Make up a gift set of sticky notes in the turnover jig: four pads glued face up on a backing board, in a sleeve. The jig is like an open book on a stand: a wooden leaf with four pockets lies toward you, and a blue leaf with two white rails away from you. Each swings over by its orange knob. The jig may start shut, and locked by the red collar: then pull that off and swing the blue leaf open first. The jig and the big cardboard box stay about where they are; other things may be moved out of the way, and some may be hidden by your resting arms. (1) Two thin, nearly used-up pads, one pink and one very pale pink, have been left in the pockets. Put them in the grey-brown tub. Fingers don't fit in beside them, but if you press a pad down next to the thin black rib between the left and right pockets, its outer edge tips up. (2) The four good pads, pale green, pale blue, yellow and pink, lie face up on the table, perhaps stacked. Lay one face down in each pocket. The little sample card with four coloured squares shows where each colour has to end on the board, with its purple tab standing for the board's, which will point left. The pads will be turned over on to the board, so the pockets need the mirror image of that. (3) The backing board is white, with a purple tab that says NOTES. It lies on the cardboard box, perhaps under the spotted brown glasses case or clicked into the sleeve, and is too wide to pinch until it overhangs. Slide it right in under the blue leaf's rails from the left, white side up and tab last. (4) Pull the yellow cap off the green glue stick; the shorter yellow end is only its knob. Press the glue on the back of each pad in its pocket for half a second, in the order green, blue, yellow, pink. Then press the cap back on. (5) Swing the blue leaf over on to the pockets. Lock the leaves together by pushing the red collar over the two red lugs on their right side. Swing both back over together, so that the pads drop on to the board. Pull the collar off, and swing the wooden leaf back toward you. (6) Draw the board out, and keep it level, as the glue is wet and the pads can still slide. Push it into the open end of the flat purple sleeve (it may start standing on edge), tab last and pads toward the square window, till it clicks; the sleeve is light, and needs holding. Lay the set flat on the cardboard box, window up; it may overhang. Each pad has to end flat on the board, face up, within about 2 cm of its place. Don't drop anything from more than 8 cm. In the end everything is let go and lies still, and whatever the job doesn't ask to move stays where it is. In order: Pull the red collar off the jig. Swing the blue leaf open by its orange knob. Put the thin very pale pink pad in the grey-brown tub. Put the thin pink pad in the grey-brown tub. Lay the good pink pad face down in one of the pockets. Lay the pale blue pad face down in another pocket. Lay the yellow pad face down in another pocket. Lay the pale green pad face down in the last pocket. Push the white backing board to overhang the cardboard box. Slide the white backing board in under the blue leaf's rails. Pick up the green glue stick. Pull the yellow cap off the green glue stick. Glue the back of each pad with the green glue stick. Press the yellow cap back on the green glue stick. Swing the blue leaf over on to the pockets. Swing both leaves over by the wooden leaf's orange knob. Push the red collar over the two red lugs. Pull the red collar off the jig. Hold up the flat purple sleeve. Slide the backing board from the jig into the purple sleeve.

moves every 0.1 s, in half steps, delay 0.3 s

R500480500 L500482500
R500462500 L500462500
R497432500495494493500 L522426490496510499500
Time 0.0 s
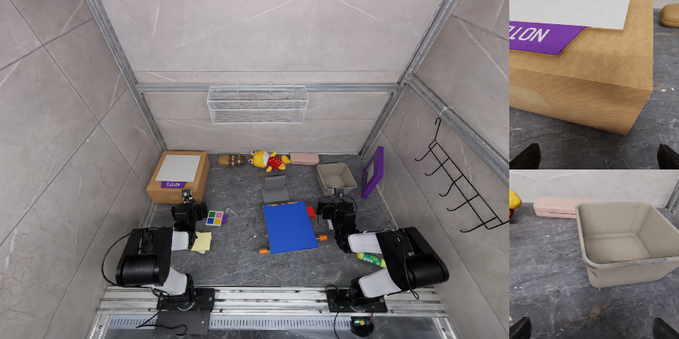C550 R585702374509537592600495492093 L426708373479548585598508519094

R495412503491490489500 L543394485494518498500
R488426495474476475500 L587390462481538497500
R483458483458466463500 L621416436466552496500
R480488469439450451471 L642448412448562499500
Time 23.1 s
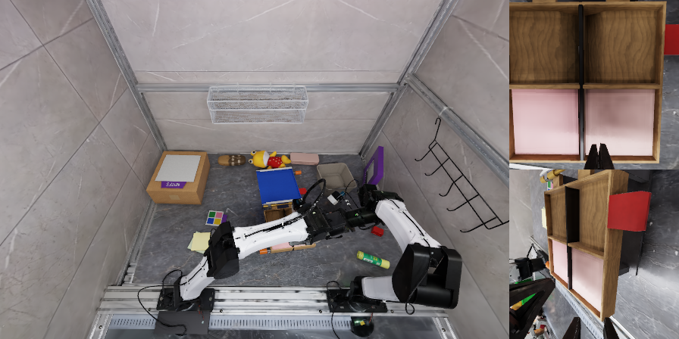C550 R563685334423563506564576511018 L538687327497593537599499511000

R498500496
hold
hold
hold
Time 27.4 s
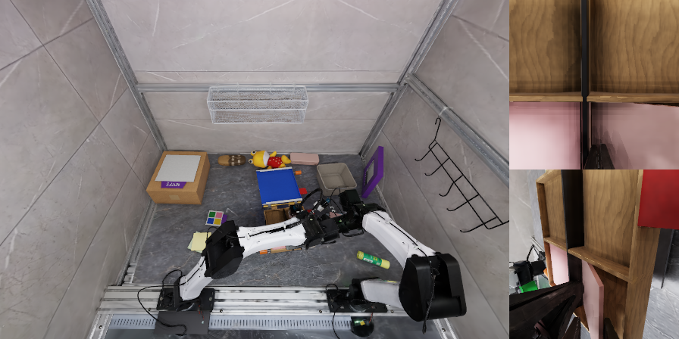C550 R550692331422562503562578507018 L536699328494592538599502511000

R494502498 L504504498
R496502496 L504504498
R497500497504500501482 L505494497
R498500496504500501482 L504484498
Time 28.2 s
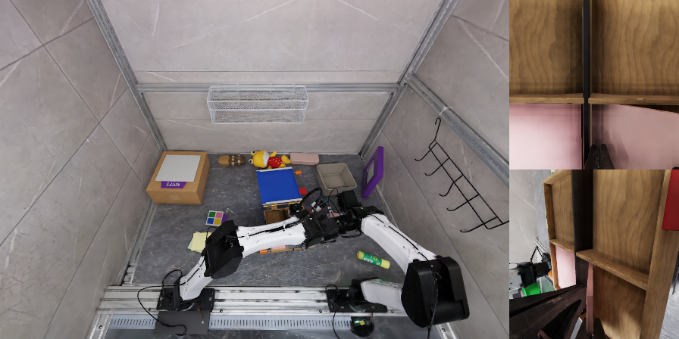C550 R547691331420560505560579508003 L536698328494592538599502511000

R508490499500500494497 L409412479498502509500
R513476501500500494497 L409412479498502509500
R521456503 L431436482498502509500
R527440503 L448464481498502511500
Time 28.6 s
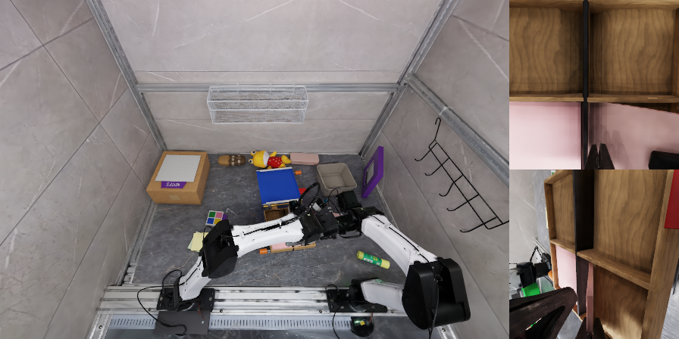C550 R547691331420560505561579508003 L537693329498593538599498511000

R536422502 L459482483497502513500
R538410499 L465484482498502511500
R531428492 L469480483498502509500
R522456485494498498497 L469480483498502509500
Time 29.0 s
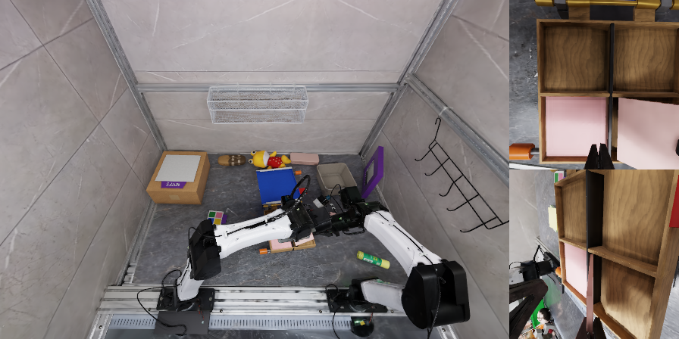C550 R548686331421561505562578508003 L530684329499592538599496512000

R513486479489498498497 L472480486498502509500
R509494487490498499497 L477482487499502507500
R508496494 L485486492
R507496501 L494492498
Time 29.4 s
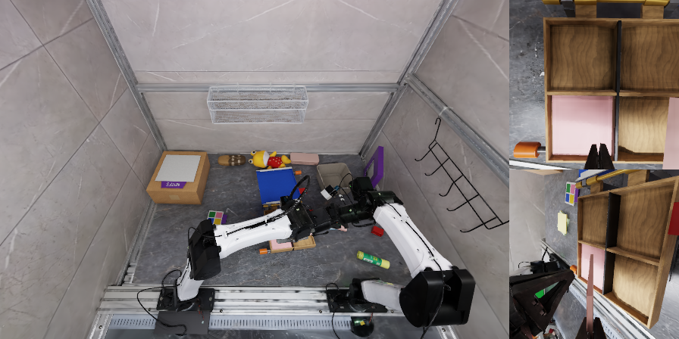C550 R553674333422562507562577511003 L527684328497593537599499512000

R506494502 L500494500
R507494504 L504496501
R506496502 L506496502
L506498502
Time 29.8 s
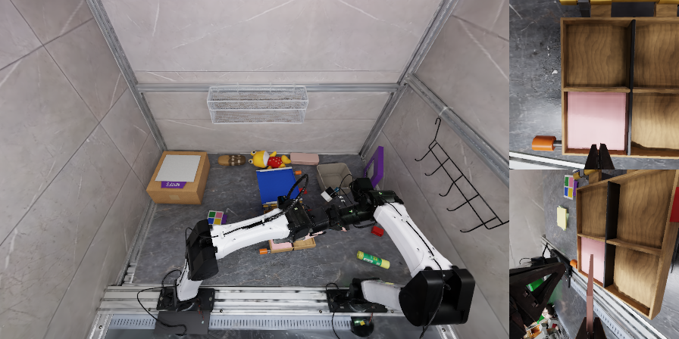C550 R553674331422562505562578509003 L524682327494593536599502512000

L506498502
L504500501
hold
hold
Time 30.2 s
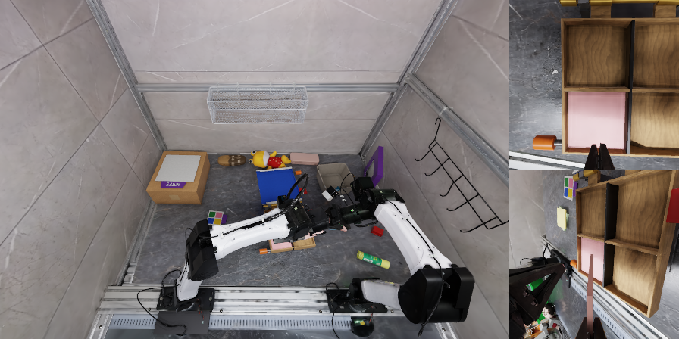C550 R554674331422562505563578509003 L524682327494593536599502512000

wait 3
R503492518500504497497
R509486535498508496497
R523476579494516489497
R538472611488524484497
R552476637485530478497
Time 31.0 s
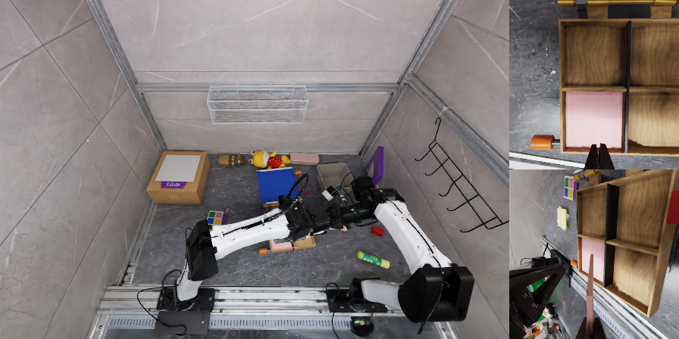C550 R554673333422562505563577509003 L525681327495593537599501512000

R561482642483534477497
R572496639482536476497
R578506636479538476497
R586522632476540476497
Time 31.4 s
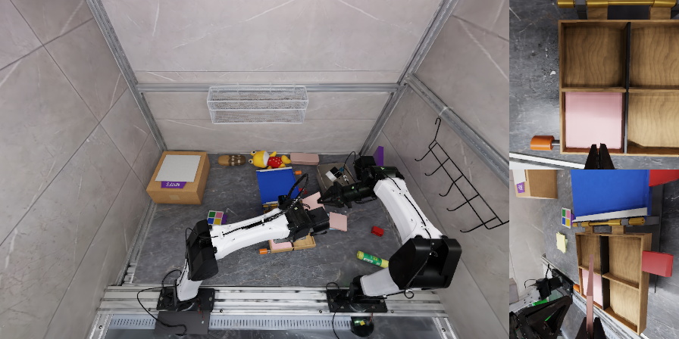C550 R559666353427567513567574501003 L525681327495593537599501512000

R590532628476542476497
R599546620476544476497
R606556613476546476497
R612570602477548477497
